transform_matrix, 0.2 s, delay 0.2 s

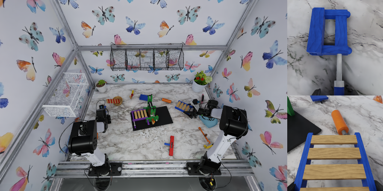R 413 -285 55, 52 76 -39, 82 -57 -1, 83. L 359 381 15, 66 25 -71, 26 -96 -10, 35. Camera -117 68 881, 63 0 -78, -1 -100 0
right matrix: 0.226 0.825 0.518 0.413 0.315 -0.565 0.762 -0.285 0.922 -0.009 -0.388 0.055; gripper: 0.083
left matrix: 0.703 0.261 0.661 0.359 0.117 -0.960 0.254 0.381 0.701 -0.101 -0.706 0.015; gripper: 0.035

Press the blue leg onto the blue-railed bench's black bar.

right matrix: 0.227 0.825 0.517 0.413 0.314 -0.564 0.763 -0.285 0.922 -0.010 -0.387 0.055; gripper: 0.042
left matrix: 0.706 0.237 0.668 0.364 0.099 -0.966 0.238 0.379 0.701 -0.102 -0.705 0.015; gripper: 0.031
